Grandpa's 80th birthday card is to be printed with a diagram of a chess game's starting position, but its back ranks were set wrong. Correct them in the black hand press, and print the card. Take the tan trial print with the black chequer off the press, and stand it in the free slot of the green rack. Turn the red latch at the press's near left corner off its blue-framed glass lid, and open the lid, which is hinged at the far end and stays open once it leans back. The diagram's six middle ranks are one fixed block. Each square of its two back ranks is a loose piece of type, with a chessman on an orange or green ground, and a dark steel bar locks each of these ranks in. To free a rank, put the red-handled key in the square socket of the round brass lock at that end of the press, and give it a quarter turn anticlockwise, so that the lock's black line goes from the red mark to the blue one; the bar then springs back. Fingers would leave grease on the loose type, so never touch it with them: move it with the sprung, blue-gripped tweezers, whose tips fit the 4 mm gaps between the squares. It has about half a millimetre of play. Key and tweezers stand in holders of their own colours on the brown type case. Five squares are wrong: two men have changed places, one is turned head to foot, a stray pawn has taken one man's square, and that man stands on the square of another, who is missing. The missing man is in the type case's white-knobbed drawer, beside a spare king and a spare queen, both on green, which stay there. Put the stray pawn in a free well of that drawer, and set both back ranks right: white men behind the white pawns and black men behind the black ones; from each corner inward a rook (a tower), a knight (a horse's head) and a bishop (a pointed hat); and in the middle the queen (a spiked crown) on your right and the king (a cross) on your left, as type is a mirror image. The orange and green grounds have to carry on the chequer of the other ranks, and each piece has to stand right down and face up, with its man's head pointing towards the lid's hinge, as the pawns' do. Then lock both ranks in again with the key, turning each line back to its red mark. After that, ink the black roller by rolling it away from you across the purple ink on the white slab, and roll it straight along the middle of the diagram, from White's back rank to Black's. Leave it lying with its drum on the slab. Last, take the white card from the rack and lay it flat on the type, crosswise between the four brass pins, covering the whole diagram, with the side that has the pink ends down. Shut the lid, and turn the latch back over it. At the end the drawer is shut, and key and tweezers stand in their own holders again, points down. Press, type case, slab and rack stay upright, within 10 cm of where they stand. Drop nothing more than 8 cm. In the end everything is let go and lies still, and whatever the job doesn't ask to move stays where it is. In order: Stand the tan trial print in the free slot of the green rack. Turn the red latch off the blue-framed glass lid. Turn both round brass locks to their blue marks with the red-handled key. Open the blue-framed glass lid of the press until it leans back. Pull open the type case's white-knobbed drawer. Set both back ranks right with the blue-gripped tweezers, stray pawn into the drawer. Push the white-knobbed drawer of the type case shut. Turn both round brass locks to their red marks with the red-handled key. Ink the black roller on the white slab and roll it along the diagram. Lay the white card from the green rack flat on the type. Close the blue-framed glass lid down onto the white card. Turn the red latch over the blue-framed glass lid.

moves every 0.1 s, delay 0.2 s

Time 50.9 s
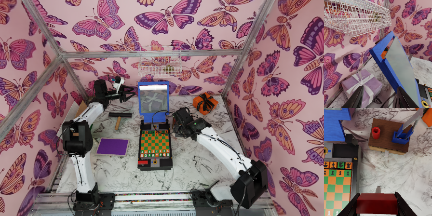C551 R529676352497587549600498509048 L458655410592509538539487409049

R480497472500506499490 L490512502493484506500
R479496473500506499490 L489511502493483506500
R477495474501507499490 L488514500492482506500
R476495476501506499490 L489516499492483506500
R475497476501506499490 L488518498491483506500
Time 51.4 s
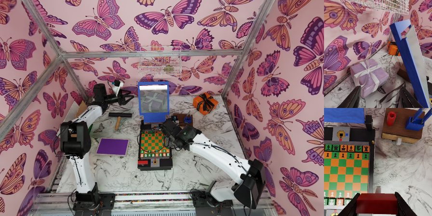C551 R516676338497587549600498509048 L453665412584519551554480418057

R476497476501507498490 L487518497491482506500
R476496477501506498490 L487517495490483506500
R475498477501506498490 L486517493491483507500
R476501477501506499490 L486518492491483507500
R476502477501506498490 L487519491491484507500
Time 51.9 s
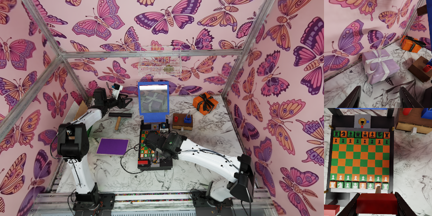C551 R503675326496587549600499508048 L447674413571530563570478432057

R477503479501505499490 L483523489490482508500
R477503481502505499490 L480527486489480509500
R487505490502505500490 L475530482488478510500
R494506497502504499490 L473530480488477511500
R501508502502504498490 L471529477489477512500
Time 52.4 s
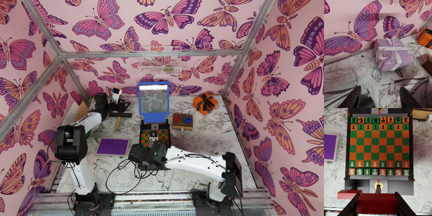C551 R491677316495587548600502507048 L441684410555543572583479449057

R504511503502503497490 L469530475489477513500
R505511503502502496490 L468529472489477514500
R505508503502502496490 L468526472490478514500
R504504503502501496490 L475519476492483511500
R504503503502501496490 L478515477493485509500
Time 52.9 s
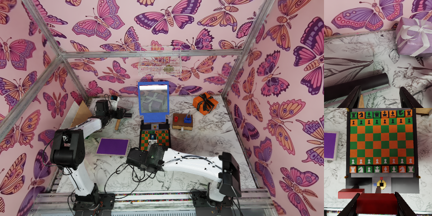C551 R490680315495588548600503504048 L431696403529559575596486474057

R505503503502501496490 L481513478494487508500
R505503503502501496490 L483512476494488508500
R504503503502501496490 L485510478495490507500
R504503502501501497490 L487508480495491506500
R502502501 L490507482496493505500
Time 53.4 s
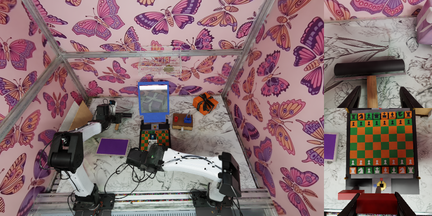C551 R490680316496587549600502504048 L424702397512566574599495489057

R502500500 L492506482496494504500
R502500499 L494506482496495503500
L495506482496495503500
L496506482496495503500
L497505483496496503500
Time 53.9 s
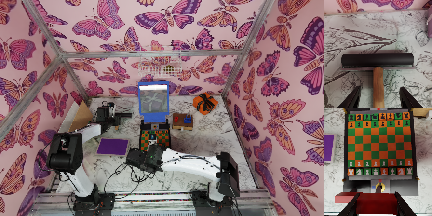C551 R490680316498587550600501503048 L421705394505569573600499494057

L497503485497497502500
L497501487498497502500
L498500488498497501500
L498500489498497501500
L498500489498498501500
